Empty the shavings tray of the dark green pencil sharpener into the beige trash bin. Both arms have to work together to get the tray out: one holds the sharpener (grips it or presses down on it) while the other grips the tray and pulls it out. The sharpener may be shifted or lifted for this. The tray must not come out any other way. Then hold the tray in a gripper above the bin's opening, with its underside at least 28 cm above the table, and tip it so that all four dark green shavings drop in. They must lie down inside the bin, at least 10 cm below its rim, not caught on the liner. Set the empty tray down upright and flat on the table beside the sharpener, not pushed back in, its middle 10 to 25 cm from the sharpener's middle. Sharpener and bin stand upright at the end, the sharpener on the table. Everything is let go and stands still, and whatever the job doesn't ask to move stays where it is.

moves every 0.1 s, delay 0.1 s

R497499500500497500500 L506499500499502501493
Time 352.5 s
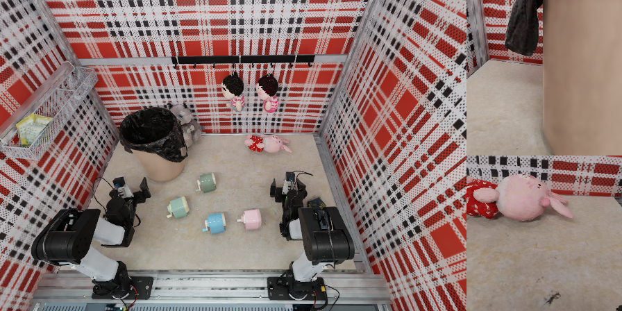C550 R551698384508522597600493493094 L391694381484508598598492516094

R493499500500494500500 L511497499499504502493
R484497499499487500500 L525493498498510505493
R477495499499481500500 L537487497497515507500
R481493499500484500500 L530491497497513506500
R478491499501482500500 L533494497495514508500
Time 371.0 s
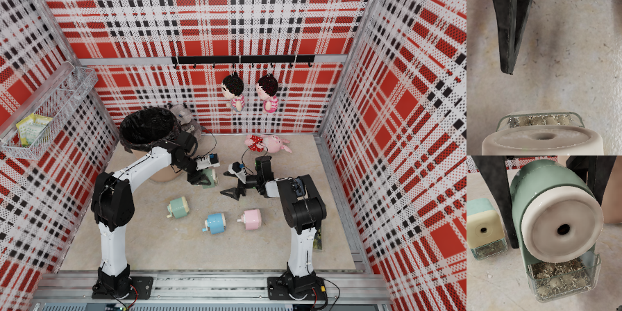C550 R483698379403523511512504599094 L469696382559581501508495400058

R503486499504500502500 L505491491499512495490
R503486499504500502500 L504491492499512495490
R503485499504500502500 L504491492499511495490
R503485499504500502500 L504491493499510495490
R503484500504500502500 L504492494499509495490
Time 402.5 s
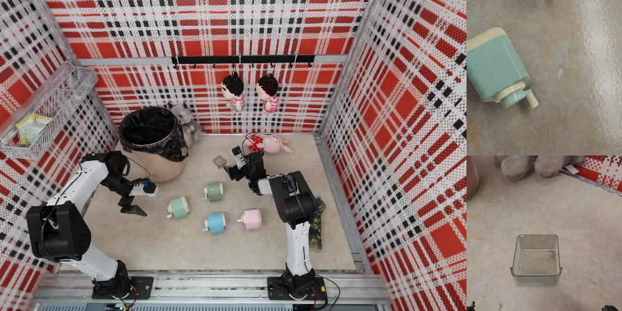C550 R491703412439537570575500566077 L416690349554583488486495401087

R500504498
R500504499
R501503499
R501503499
R501503499
R501503499
R501503499
R501503499
R500502500
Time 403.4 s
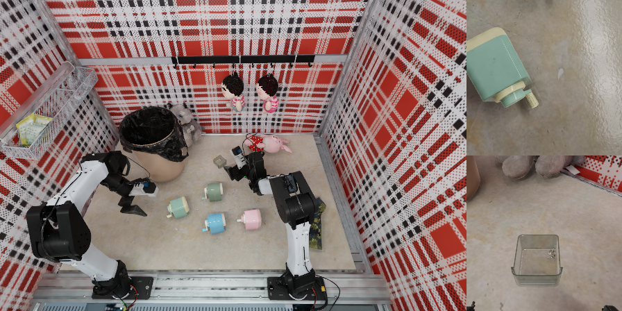C550 R492704411439538569575500566077 L416690349554583488486495401087

hold
hold
hold
hold
hold
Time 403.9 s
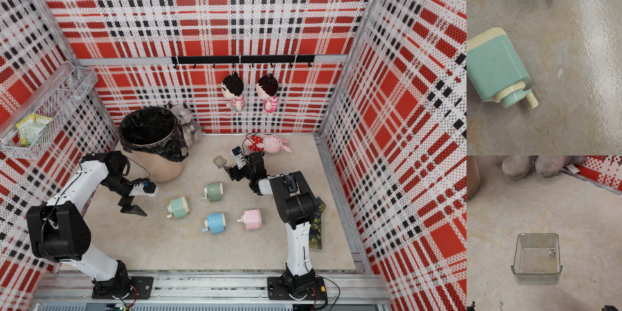C550 R492704411439538569575500566077 L416690349554583488486495401087

hold
hold
hold
hold
hold
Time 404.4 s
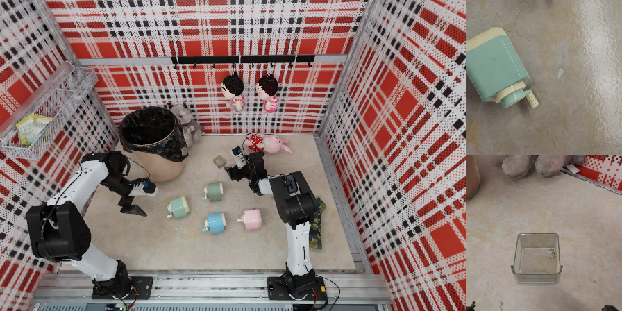C550 R492704411439538569575500566077 L416690349554583488486495401087

hold
hold
hold
hold
hold
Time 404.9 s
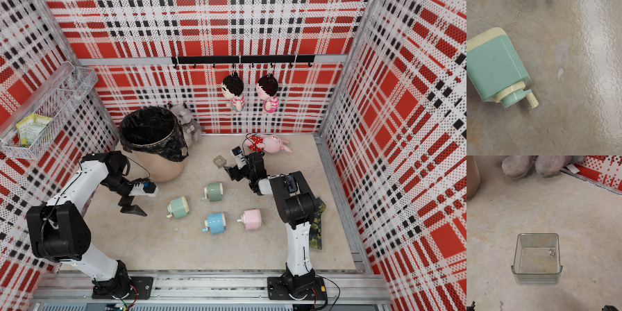C550 R492704411439538569575500566077 L416690349554583488486495401087

done
